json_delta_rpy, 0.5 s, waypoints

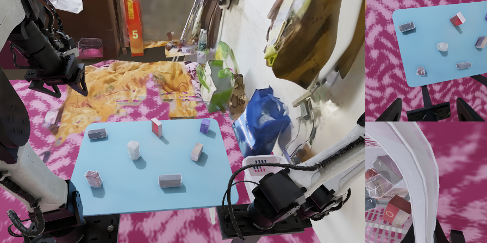R 84 -435 -123, 17 -1 -98, -98 1 -17, 15. L 267 240 330, 21 -18 -96, -13 -98 15, 70. Camera -219 15 670, 72 -10 -68, -10 -99 4

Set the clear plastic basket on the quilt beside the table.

{"right": {"position": {"x": -2.0, "y": 5.0, "z": -0.8}, "rotation": {"roll": 1.0, "pitch": 0.8, "yaw": 0.3}, "grip": 0.00}, "left": {"position": {"x": 0.1, "y": -0.9, "z": 0.0}, "rotation": {"roll": -0.3, "pitch": 0.6, "yaw": 0.1}, "grip": 0.75}}
